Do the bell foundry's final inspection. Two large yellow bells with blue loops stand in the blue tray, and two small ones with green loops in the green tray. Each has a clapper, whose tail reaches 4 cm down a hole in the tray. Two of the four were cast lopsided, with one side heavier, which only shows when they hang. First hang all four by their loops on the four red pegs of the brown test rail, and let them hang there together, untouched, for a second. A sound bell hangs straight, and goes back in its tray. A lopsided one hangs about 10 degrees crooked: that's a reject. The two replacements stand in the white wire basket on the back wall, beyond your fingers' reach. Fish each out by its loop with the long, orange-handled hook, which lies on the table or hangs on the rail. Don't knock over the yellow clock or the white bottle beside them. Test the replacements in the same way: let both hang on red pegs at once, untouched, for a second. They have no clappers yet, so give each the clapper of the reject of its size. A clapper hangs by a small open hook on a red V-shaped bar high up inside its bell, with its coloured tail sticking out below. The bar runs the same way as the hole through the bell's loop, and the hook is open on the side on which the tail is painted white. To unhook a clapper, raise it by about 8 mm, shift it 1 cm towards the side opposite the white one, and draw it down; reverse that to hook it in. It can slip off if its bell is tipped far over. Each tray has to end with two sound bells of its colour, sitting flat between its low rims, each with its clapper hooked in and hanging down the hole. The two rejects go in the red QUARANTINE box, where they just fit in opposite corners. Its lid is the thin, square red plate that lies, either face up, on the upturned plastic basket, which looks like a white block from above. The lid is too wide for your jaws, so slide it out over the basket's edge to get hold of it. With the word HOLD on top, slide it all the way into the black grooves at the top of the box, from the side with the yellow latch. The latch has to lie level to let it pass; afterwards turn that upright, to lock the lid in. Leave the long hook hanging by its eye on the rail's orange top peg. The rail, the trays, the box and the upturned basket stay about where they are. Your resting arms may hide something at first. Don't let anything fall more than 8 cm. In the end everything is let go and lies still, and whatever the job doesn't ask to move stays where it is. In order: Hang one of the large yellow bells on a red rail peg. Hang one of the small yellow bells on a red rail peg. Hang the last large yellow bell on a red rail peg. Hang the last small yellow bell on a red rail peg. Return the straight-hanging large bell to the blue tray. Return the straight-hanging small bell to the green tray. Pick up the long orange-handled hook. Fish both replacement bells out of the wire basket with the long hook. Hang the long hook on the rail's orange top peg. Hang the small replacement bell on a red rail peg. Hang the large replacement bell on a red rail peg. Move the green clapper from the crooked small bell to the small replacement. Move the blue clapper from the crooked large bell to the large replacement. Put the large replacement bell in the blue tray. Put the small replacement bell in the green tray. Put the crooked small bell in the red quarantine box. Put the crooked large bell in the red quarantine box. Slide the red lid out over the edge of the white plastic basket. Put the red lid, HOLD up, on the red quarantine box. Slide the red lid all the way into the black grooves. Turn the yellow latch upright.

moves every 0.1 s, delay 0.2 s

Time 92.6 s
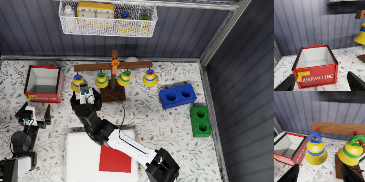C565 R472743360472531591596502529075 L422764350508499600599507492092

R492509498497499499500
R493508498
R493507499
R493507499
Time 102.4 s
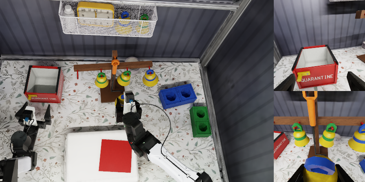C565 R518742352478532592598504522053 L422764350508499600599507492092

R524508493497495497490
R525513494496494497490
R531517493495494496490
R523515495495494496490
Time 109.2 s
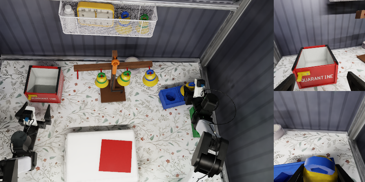C565 R601775388483536592598504517053 L422764350508499600599507492092

R496512499
R496512498
R496512498
R496512498
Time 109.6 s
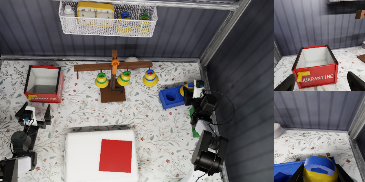C565 R601778389483535592598503517053 L422764350508499600599507492092

R496510498
R496509498
R496506498
R496505498
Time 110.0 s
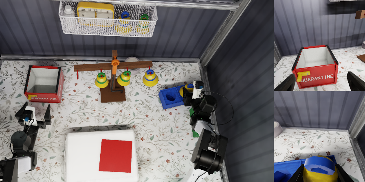C565 R601779389483535592598503517053 L422764350508499600599507492092

R496505498
R496505498
R496505498
R497503499
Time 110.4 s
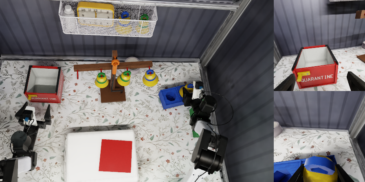C565 R601780388483535592598503517053 L422764350508499600599507492092

R498502499
R499503499
R499503499
R499503499
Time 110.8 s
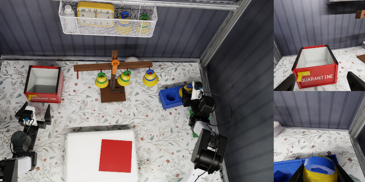C565 R601780388483534593599503517053 L422764350508499600599507492092

R499502499
R499503499
R499503499
R499502499
R499502499
R499503499
R499502499
R499502499
R499502499
R499502499
R499502499
R499502499
R500502499
R500502499
R499502499499499501522
R499502499499499501522
R499502499499500501520
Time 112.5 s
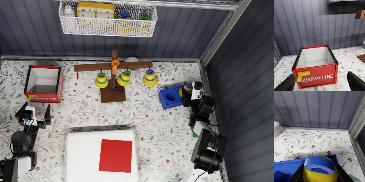C565 R601780388483534593599503517053 L422764350508499600599507492092

hold
R501497502
R502497502
R505493490
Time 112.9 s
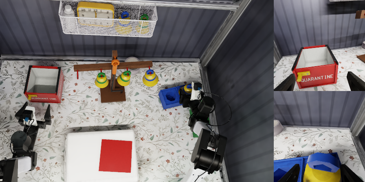C565 R600781388483536592598504517073 L422764350508499600599507492092

R508489478
R509483465
R511470461504500499500
R509465472506500497500
R493466479505499497500
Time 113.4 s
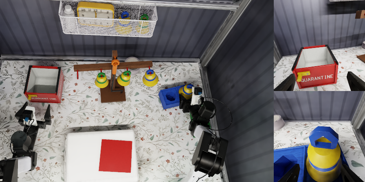C565 R601783378483539591598508516073 L422764350508499600599507492092

R478471482503499497500
R471475482501499498500
R467474488501501497500
R468476493500504498500
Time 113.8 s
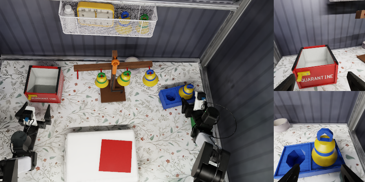C565 R596775371481537591598506518073 L422764350508499600599507492092

R466479495499506498500
R479485496499507499500
R481485495499508499500
R480484495499509499500
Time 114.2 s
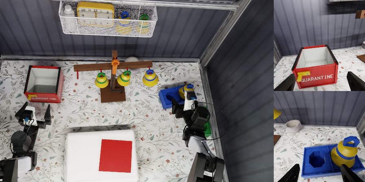C565 R582769369479537591598505520073 L422764350508499600599507492092

R472481494499509499500
R479481496500507499500
R483482496500508499500
R482482496499509499500
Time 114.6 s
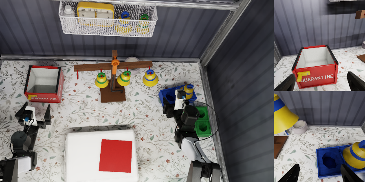C565 R570766367481539590598505519073 L422764350508499600599507492092

R473477497500509499500
R479475499502507499500
R483470501503509499500
R483470501503510499500
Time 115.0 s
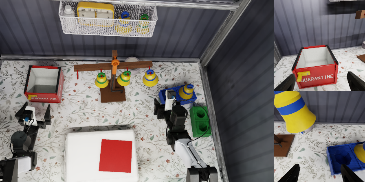C565 R559766365483544588598506517073 L422764350508499600599507492092

R474467501503510499500
R481469501503508499500
R483469501503509499500
R482471500502510499500
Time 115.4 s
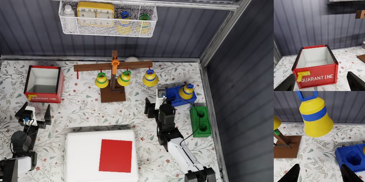C565 R549762364485545588599505514073 L422764350508499600599507492092

R474469500502509499500
R480474501503508500500
R483479502502509500500
R482484502500510499500
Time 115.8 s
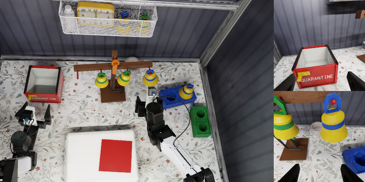C565 R538755363487544589599505512073 L422764350508499600599507492092

R472480502500509499500
R479479502501507499500
R482480503501508499500
R481482504500509499500
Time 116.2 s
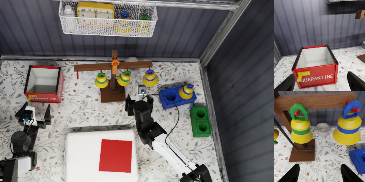C565 R527752362489546588599505510073 L422764350508499600599507492092

R473481505500509499500
R478483502501507499500
R481483502501508499500
R481483504501509499500
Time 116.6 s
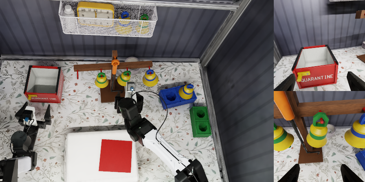C565 R516749362491548588600505508073 L422764350508499600599507492092

R472480506501509499500
R479483503501507499500
R482484502501507498500
R485485503500508498500
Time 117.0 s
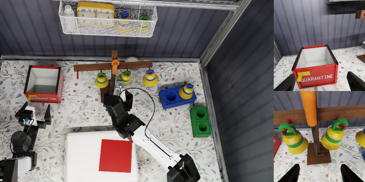C565 R505746363493548587600505505073 L422764350508499600599507492092

R481484505501508498500
R482485502501506498500
R491489500501506498500
R497490502501506498500
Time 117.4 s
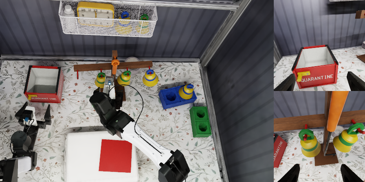C565 R496744363495549587600505503073 L422764350508499600599507492092

R498489503501506498500
R497488503502506498500
R497489502502505498500
R499490501502505498500
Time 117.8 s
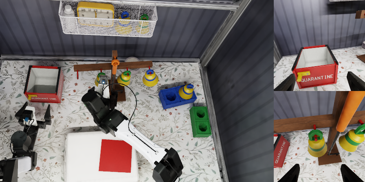C565 R492743364497551586600505501073 L422764350508499600599507492092

R500490502502505498500
R499489502502505498500
R500489502502505498500
R503490501503504498500
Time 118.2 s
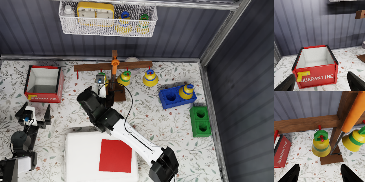C565 R489742364498551586600504500073 L422764350508499600599507492092

R506491501503504498500
R507492502503504498500
R507492502503504498500
R507492502503504498500
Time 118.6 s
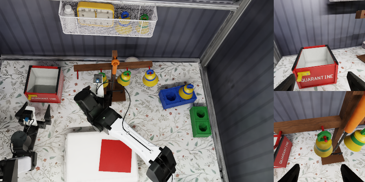C565 R488742363498551586600504500073 L422764350508499600599507492092

R506492502502503499500
R504493501
R502495501
R501498501
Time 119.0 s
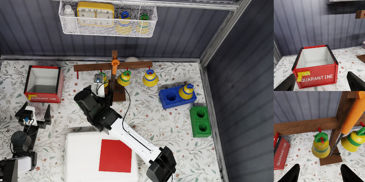C565 R489740364501550587600503497073 L422764350508499600599507492092

hold
hold
hold
hold
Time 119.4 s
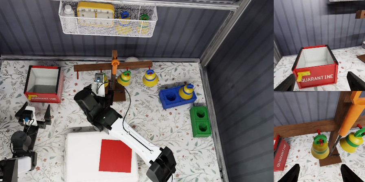C565 R490739364502549587600503496073 L422764350508499600599507492092

hold
R502509513
R505516525
R504522535499500500500
R504522538
R498515532500497501500
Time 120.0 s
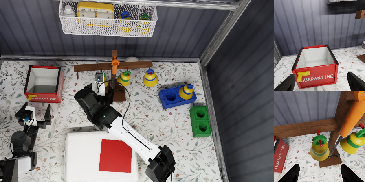C565 R491744369505550586600501494073 L422764350508499600599507492092

R495509524501496501500
R492504520501495502500
R492503517501495502500
R494503515501496502500
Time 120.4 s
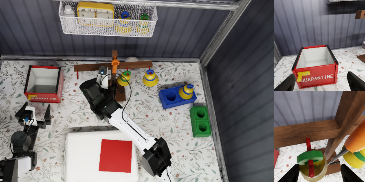C565 R493750378506551586600500493073 L422764350508499600599507492092

R496502510501497502500
R496500506501497502500
R495498504501497502500
R495498503501497502500
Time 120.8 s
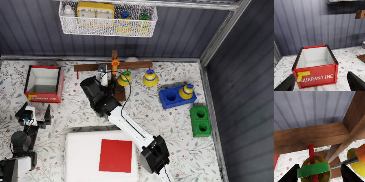C565 R493751381505551586600501494073 L422764350508499600599507492092

R495498503501497501500
R495498502501497501500
R496499502
R497500501
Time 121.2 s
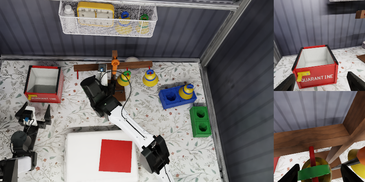C565 R492751381504550586600501495073 L422764350508499600599507492092

R499501501500499500460
R500501500499499500460
R501502499499500500460
R501502499499500500460
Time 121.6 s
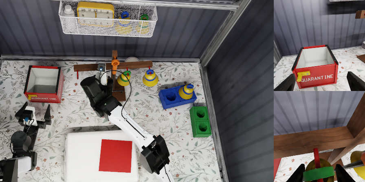C565 R491750382502550587600502497045 L422764350508499600599507492092

R501501499499500500460
R501501499499500500460
R501497499
R501493499
